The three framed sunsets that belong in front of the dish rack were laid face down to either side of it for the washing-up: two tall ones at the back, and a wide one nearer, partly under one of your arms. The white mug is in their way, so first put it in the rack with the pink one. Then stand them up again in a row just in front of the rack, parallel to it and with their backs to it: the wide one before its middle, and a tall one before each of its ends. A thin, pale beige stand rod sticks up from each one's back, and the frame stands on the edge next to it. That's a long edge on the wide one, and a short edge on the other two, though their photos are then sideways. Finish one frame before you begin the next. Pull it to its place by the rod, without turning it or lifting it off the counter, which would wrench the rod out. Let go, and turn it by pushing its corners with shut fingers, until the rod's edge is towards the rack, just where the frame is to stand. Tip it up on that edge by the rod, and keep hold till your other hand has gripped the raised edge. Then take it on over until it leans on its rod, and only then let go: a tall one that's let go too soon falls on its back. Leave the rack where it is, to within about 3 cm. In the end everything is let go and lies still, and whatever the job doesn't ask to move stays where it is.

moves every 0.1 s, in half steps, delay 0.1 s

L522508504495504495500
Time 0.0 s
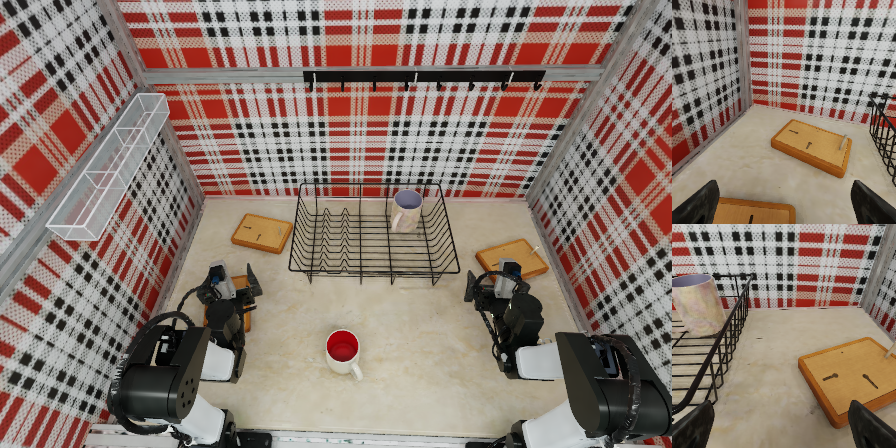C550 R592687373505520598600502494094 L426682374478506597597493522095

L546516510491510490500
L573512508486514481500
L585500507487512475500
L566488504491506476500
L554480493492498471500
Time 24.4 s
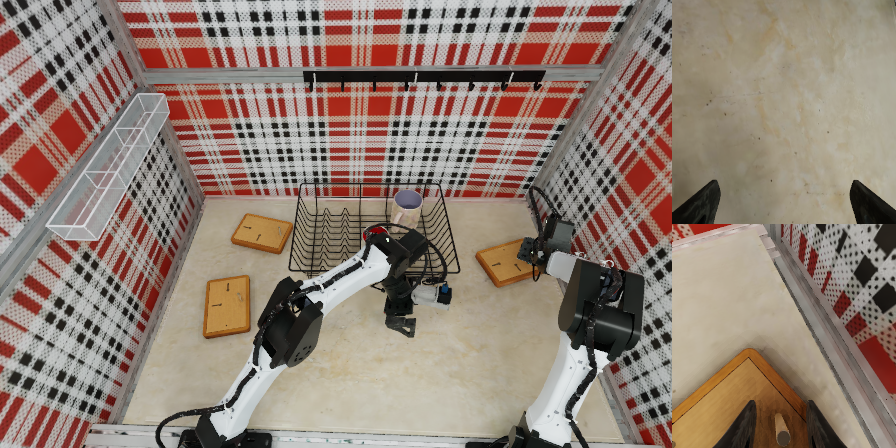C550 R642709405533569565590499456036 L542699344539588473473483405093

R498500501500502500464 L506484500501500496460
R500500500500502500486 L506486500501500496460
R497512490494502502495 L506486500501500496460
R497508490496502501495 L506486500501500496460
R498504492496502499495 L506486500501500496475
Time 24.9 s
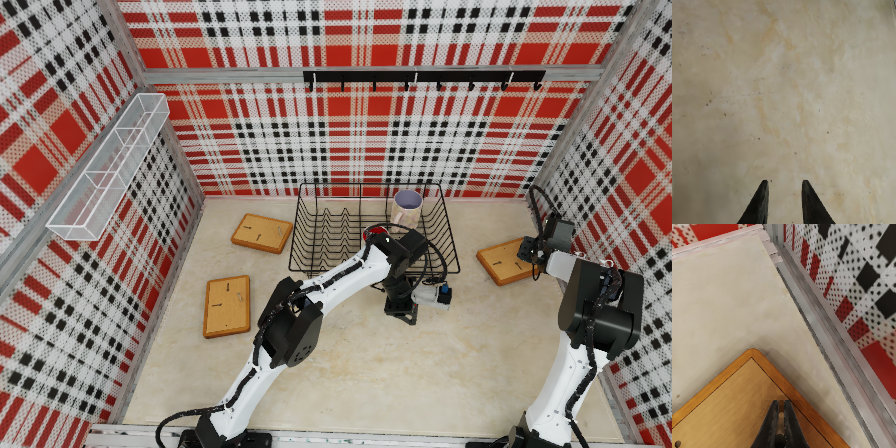C550 R642709406532568566590500456005 L542699344539588473473483405016

R498504492 L506486500501500496492
R498504492 L506486500
R498502492 L506486500
R498502492 L506486500
R498504492 L504488499
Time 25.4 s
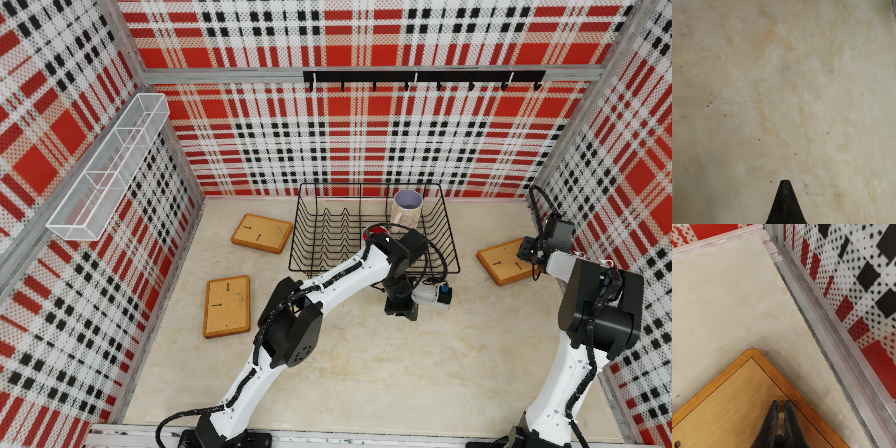C550 R642709406532568566590500456005 L543698344539588473472483405000

R498502492 L504490499
R495502481498502499495 L502492499
R492500471499502498495 L502492499
R480510445 L500492500
R469518420 L500492500
R467520414492502502495 L500492500
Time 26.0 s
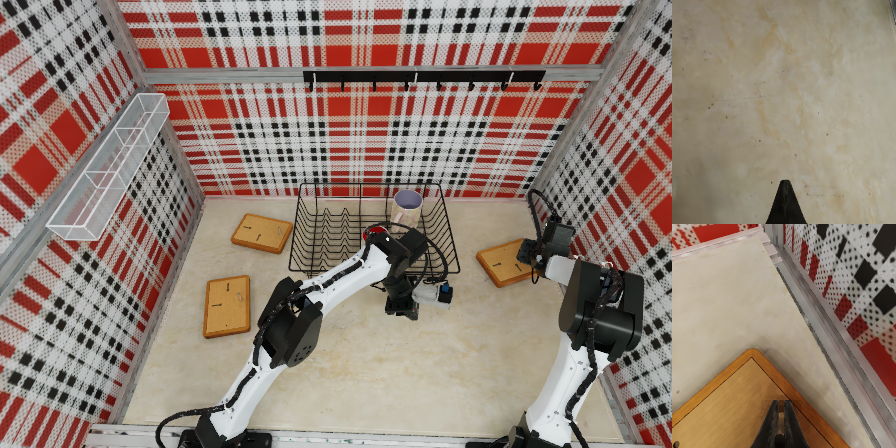C550 R641709404533566568590500456005 L543698344540588473472483405000

R462522411490502503495 L502492499
R455524409488502503495 L502492499
R449526400489504505495 L502492499
R446528397487504506495 L500492500
R444528398487504506495 L501492502
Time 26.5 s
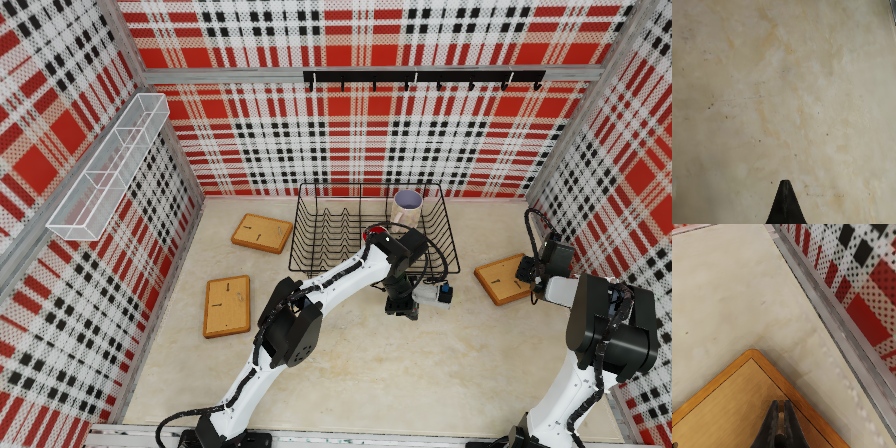C550 R636709390534565568590499456006 L543698344540588473472483405000

R441528402487504506495 L501492502
R437530402485504506495 L500492500
R436532400486504508495 L502492499
R436534400486504508495 L502492499
R435538398484504509495 L502492499
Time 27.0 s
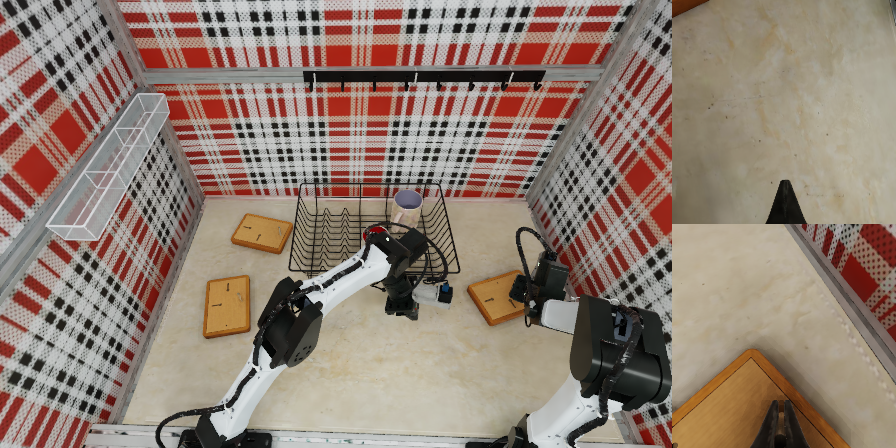C550 R627709375534565568589499455005 L543698344540588473472483405000

R435542396479504508495 L500492500
R434544392477504509495 L501492502
R449544410477504509495 L501494502
R448548407477504509495 L500492500
R444550399475506507495 L502492499
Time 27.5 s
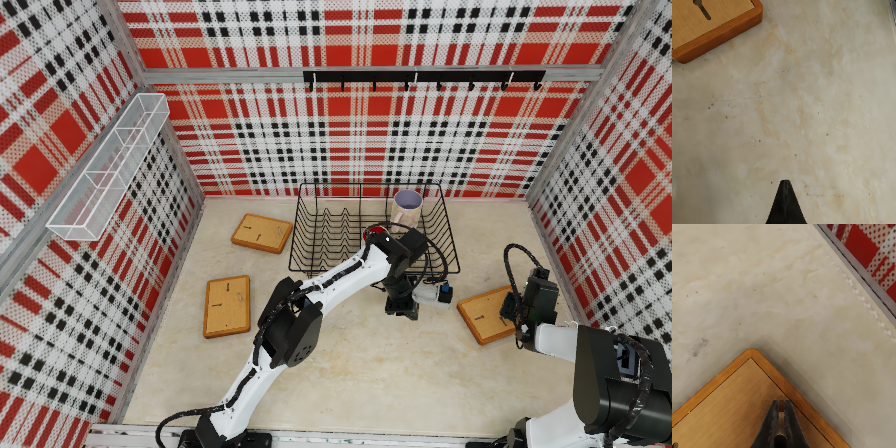C550 R617709364534566567590499455005 L543698344540588473472483405000

R434554384473504508495 L502494499
R431556376471506508495 L500494500
R437558374471506506495 L501492502
R441558373470508504495 L501494502
R444556370470510502495 L500492500
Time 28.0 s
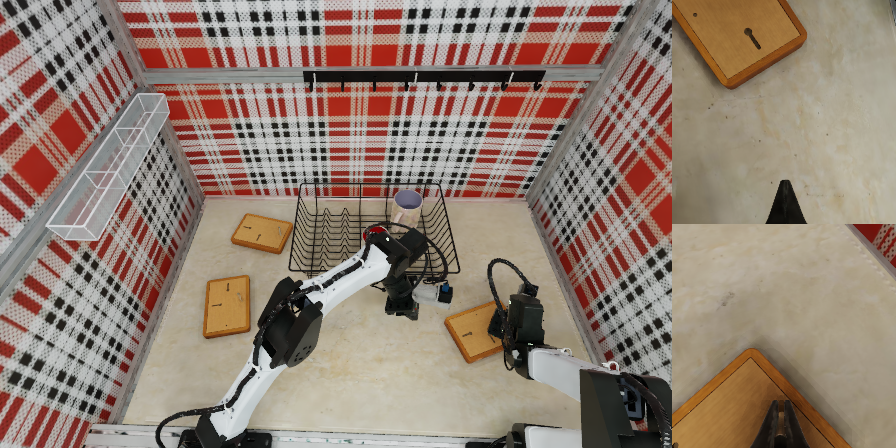C550 R605709352533567567590500456005 L543698344540588473472483405000

R448556367471510500495 L502492499
R460554374470512498495 L500492500
R464544381476512496495 L500492500
R469536392480514495495 L501492502
R483534405484514494495 L500492500
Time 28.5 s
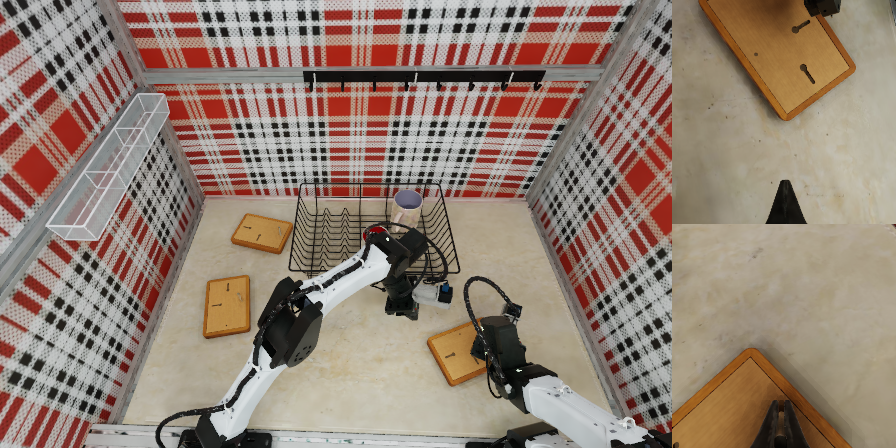C550 R591709339530568567591500458005 L543698344540588473472483405000

R496528422486516494495 L500492500
R504522434490516493495 L502494499
R500518442492512494495 L502494499
R500514450493510496495 L500494500
R504514457493510496495 L501494502
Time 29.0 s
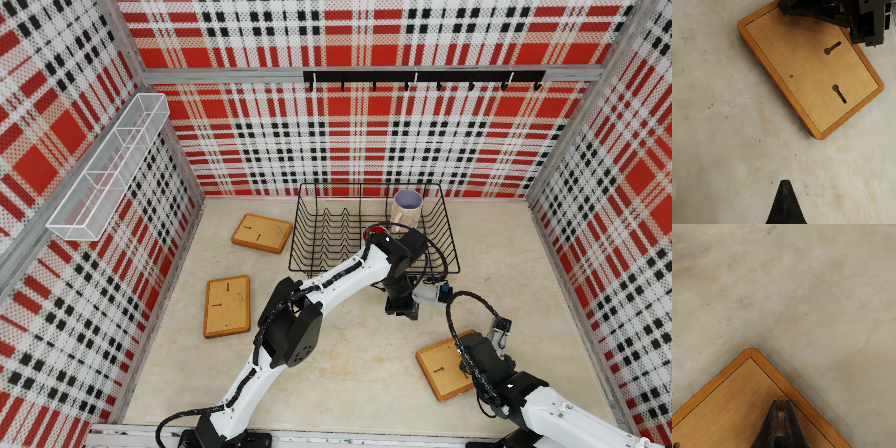C550 R584709332530568567591501458005 L543698344540588473472483405000

R506512463493510496495 L501492502
R505512467495508497495 L500494500
R504510470495508497495 L502492499
R502508472497506497495 L502494499
R501508475495506497495 L500494500
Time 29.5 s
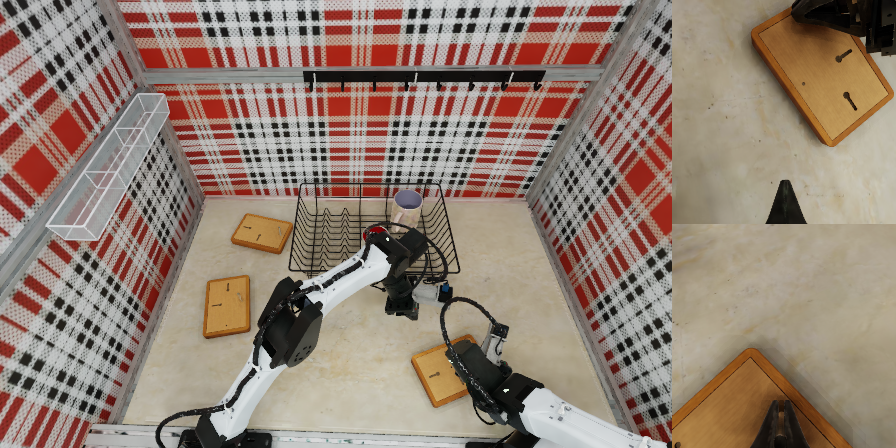C550 R581709329530569567590502457005 L543698344540588473472483405000

R507506479497506497495 L501492502
R513506482499508496495 L500492500
R516506483499508496495 L500492500
R516508483496506495495 L500492500
R518508482496506495495 L500494500
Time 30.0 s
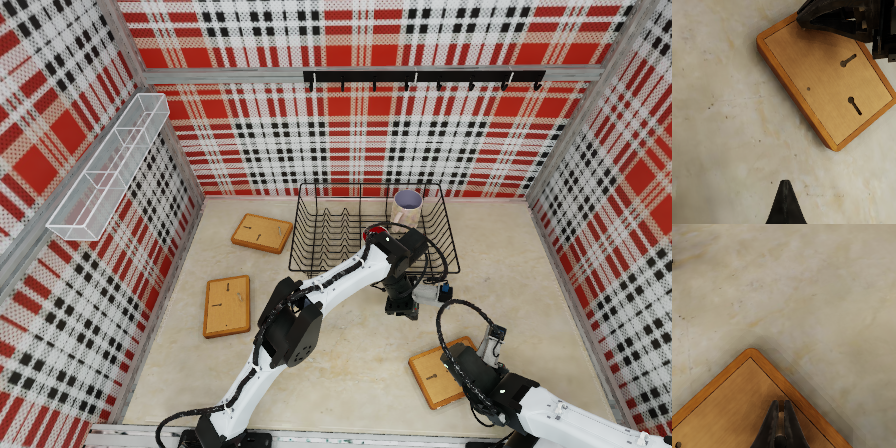C550 R579709328529569566590503457005 L543698344540588473472483405000

R516508483496506495495 L500492500
R516508483496506495495 L500494500
R516510483496506495495 L500494500
R516508483496504495495 L500494500
R516508483496504495495 L500494500
R516508483496504495495 L500494500
R516510483496504495495 L500494500
R516510483496504493495 L500494500
R516510483496504495495 L500494500
R516510483496504495495 L500494500
R516508483496504495495 L502494499
R516510483496504493495 L500494500
R516510483496504495495 L500494500
R516508483496504495495 L501494502
R516508483496504495495 L500494500
R516510483496504493495 L500494500
R516510483496504495495 L500494500
R516510483496504495495 L500494500
R516508483496504495495 L500494500
R516510483496504493495 L500494500
R516510483496504493523 L501498496507502502500
R516510483496504495523 L504504491514502506500
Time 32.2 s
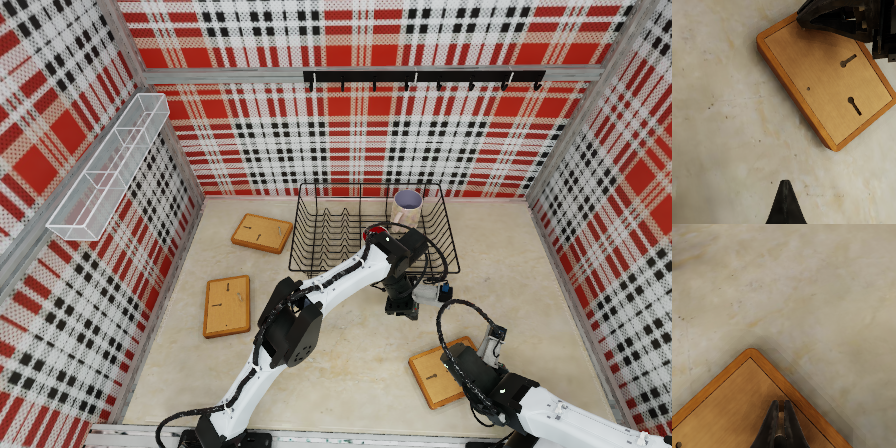C550 R580709328530569566590503456008 L543698344540588473472483405000

R512498476496504495517 L514520475526508509500
R508490469495504495500 L528534459537512512500
R504478462494504493500 L531554462536512509500
R507468459496506493500 L527570480530506502500
R516468456495508489500 L518574505523500500500
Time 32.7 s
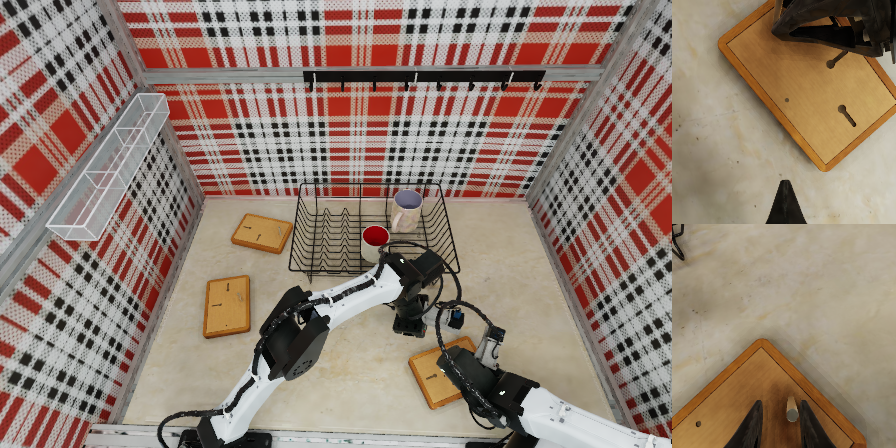C550 R576707326526570566591506458027 L547705334533592479464491407000

R523460450494508485500 L512570521520496496500
R528450444491508482500 L515564523517496495500
R531452449478502481500 L511550518514496498500
R540460457465500479500 L507532517510496499500
R542476465455490482500 L504522515509496502500
